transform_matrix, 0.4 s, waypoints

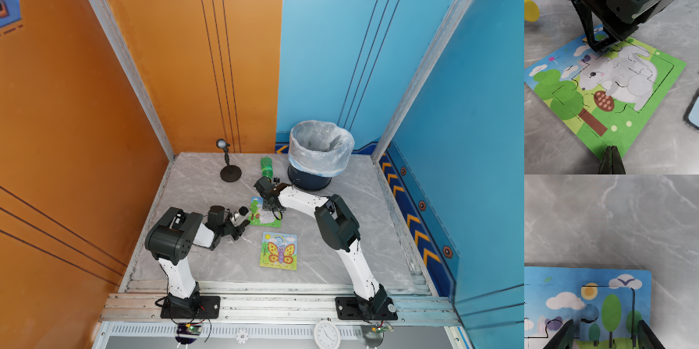R 413 0 21, 42 -4 -91, -10 -100 0, 48. L 325 122 17, 49 -71 -51, -83 -56 -2, 0. Camera -122 48 897, 64 1 -77, 1 -100 -1
right matrix: 0.903 -0.095 0.420 0.413 -0.086 -0.995 -0.041 0.000 0.422 0.001 -0.907 0.021; gripper: 0.048
left matrix: 0.274 -0.829 0.487 0.325 -0.430 -0.559 -0.709 0.122 0.860 -0.015 -0.510 0.017; gripper: 0.000

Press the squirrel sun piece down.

right matrix: 0.915 -0.097 0.391 0.413 -0.086 -0.995 -0.044 0.000 0.394 0.006 -0.919 0.035; gripper: 0.046
left matrix: 0.333 -0.819 0.467 0.318 -0.447 -0.573 -0.687 0.127 0.830 0.020 -0.557 0.004
